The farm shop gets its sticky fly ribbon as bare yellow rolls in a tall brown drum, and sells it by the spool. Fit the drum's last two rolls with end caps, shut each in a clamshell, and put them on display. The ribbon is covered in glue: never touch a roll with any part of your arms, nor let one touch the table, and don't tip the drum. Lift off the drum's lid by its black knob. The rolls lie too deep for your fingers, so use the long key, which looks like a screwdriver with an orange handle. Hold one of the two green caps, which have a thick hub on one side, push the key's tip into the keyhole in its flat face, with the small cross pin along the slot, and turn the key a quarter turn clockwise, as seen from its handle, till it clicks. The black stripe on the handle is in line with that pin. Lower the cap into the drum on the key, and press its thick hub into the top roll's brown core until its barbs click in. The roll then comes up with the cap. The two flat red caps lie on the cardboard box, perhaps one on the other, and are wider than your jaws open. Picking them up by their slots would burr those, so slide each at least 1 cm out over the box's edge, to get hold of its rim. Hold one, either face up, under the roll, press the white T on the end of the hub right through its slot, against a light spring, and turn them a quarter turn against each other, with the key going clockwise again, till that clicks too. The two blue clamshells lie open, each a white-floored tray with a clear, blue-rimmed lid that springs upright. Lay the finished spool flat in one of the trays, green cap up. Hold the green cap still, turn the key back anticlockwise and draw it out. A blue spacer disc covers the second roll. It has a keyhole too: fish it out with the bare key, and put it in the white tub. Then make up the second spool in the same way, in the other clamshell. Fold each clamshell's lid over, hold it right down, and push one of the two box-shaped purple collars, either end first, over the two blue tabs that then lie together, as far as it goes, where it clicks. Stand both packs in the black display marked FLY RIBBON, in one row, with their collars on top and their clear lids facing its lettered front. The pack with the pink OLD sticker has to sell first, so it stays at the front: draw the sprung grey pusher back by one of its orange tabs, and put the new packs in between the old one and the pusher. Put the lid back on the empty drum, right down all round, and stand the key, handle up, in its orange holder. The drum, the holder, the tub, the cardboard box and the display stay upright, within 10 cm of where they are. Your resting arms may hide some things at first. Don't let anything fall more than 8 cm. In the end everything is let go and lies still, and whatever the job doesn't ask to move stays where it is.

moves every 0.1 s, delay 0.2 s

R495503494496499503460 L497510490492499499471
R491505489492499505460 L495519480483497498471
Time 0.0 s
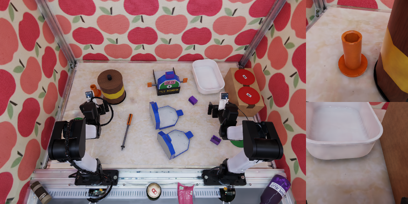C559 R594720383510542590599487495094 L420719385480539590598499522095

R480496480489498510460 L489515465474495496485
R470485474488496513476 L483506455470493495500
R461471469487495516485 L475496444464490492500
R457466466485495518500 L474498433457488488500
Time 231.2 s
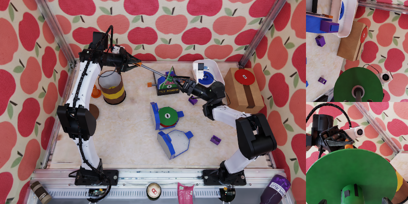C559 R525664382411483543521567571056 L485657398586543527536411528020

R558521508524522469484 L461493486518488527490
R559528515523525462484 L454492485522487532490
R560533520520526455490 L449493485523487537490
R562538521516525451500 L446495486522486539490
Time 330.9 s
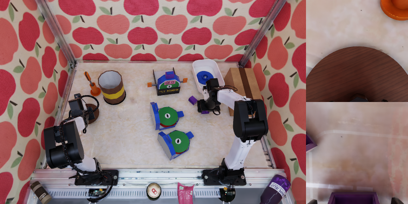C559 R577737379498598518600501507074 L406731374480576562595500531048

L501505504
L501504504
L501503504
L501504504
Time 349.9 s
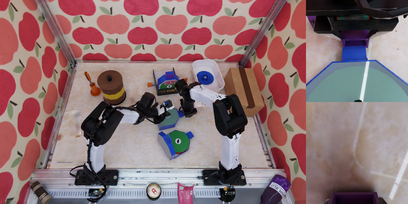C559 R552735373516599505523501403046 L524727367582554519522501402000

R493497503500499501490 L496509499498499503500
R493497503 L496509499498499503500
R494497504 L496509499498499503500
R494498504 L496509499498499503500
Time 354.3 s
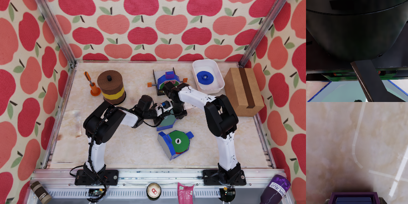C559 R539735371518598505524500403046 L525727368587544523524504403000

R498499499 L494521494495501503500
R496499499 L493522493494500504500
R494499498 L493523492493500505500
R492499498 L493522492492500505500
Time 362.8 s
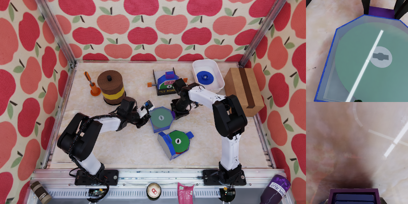C559 R531734370476597497536506407045 L495726363568564535548496413000

R524431563548471492490 L483470535507474500500
R524430559549473489490 L495471540508473498500
R522433552549475487490 L503467546511472497500
R521437543550477485490 L511465551513472495500
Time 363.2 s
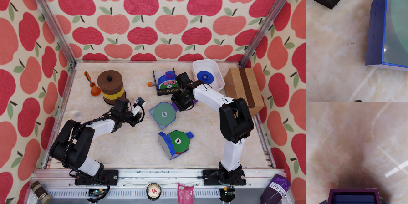C559 R533722381475595520561531427045 L484725368553568550569499427000

R520437538551478484490 L512465554515471493500
R519436533552481482490 L512463555517470491500
R517434531554483482490 L512460554518470490500
R516435524556486480490 L514458553520471488500
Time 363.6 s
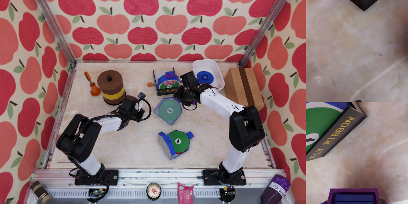C559 R535712386475586545580544460045 L485727377535570562585504447000

R517436519557489479490 L514458553521472487500
R521441514558495477490 L515460548521475486500
R526446511558500476490 L515461544520478487500
R529457504556505476490 L514461536518484488500
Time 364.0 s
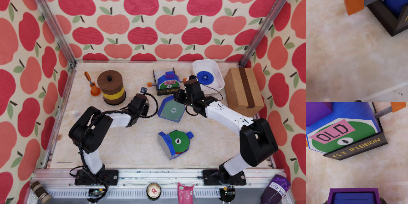C559 R534704385471566569591542498045 L487728388517564574596507472000

R533466498553509476490 L514460530516489488500
R533479496544512479490 L513462523514494490500
R534489495535514482490 L514464518512497491500
R532494501523514488490 L514465516511499492500
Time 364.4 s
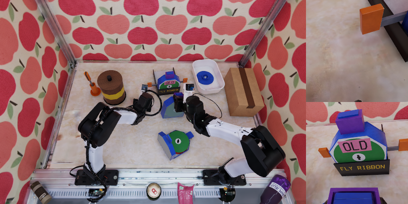C559 R533700381471536589595519524046 L488728394507559581599506487000

R529499504513513494490 L514465515511500492500
R529498506508513497490 L514465516510500492500
R527498506506512498490 L514465516510501492500
R527498505504511498490 L514465515510501492500
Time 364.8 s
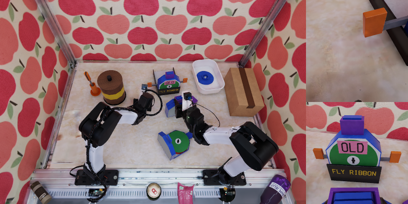C559 R535703378474523594597503526045 L488728394506558581599506489000

R526498504504511498490 L512470512509501493500
R526498504503511499490 L508477508507501495500
R526498504503511499490 L505483504505501497500
R526498504503511499490 L503487502503501498500
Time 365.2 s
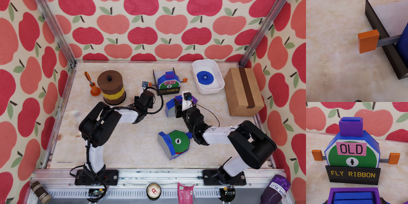C559 R535702379475521594597503525045 L490723398508553584599502490000

R526498504503511498490 L502490501
R525498504503510498490 L502492501
R521498504502509499490 L501496500
R514498503502506499490
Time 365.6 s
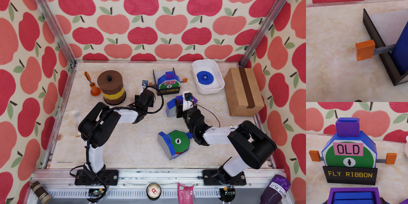C559 R537702379478520595597502523045 L491720399509550586599500489000

R507498501501503500490 L500502499
R502498500 L500502499
R499498500 L500502499
R498498500 L500502499
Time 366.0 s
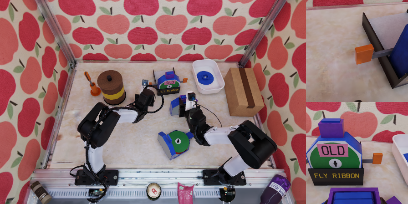C559 R541703380484519597599500516045 L492719399510549586599499489000

R498498500 L500502499
R499498500 L500502499
R499498500 L500502499
R498498500 L500502499
R498498500 L499502499
R498499500 L499502499
R498498500
R499498500 L499502499
R499498500
R498498500
R499498500
R499499500
R499499500500500500517
R498499500500500500517
R499499500500500500515
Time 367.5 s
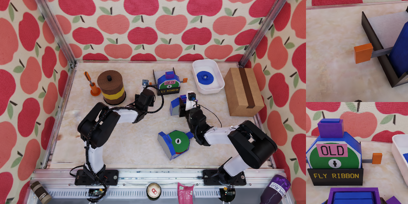C559 R542702380484519597599500516046 L492719399510550586599500489000

R499498500
R499498500
R499498500
R499501500
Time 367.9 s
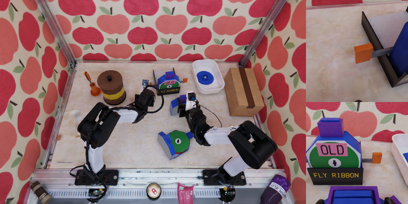C559 R542703380485519597599500516060 L492719399510550586599500489000

R499504499498500500500
R499509498493499498500
R500514497489499497500
R500515496481499496500
R500515496475499495500
R501512497468499494500
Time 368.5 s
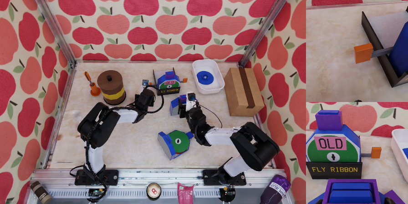C559 R542704379485525596599499516060 L492719399510550586599500489000

R502512495463499494500
R502511496465499495500
R501512494467499495500
R501512495475499496500
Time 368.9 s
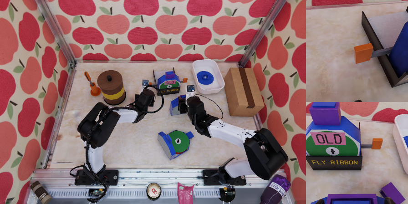C559 R542701381487546588599500515061 L492719399510550586599500489000

R499510499483499497500
R500514498488499498500
R499514497491499499500
R498510499494500500500
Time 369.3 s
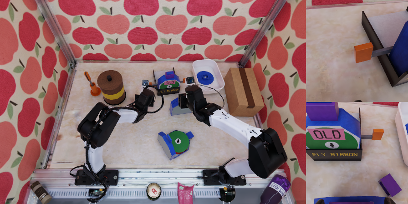C559 R542699382488562578599500515061 L492719399510550586599500489000

R497506501496500500500
R496504503
R496504503
R497504502
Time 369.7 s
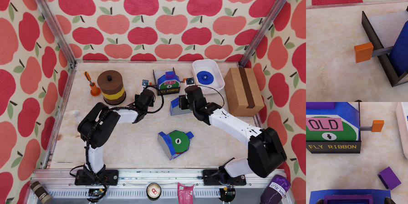C559 R543701381489565575599500515061 L492719399510550586599500489000

R498503500
hold
hold
hold
